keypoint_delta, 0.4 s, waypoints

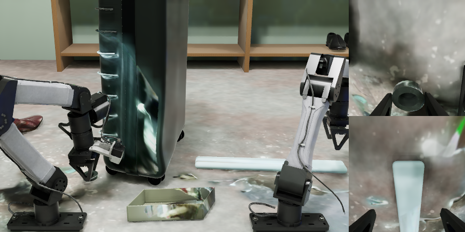R 532 557 1359, -1 100 -1, -9 -1 -100, 92. L -244 574 1156, 9 99 13, -16 14 -98, 45. Camera 663, 0 33 94, 100 0 0

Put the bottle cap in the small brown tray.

R500500500501500504500500495 L550490482492498498507505474
